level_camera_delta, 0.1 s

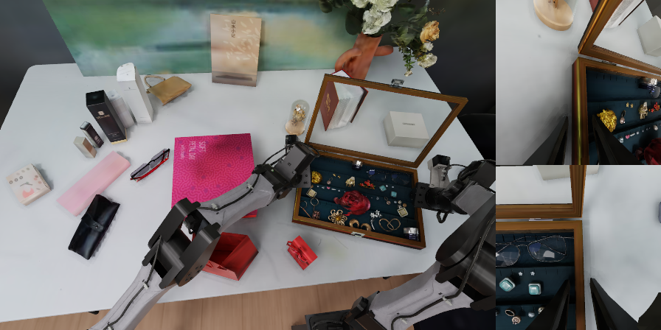R 521 726 342, 11 87 48, 98 -1 -21, 32. L 181 732 416, 45 72 52, 89 -42 -19, 36. Camera 758, 2 86 52, 100 -3 0

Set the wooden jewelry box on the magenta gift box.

R499501500500500501499 L500499500500500500499
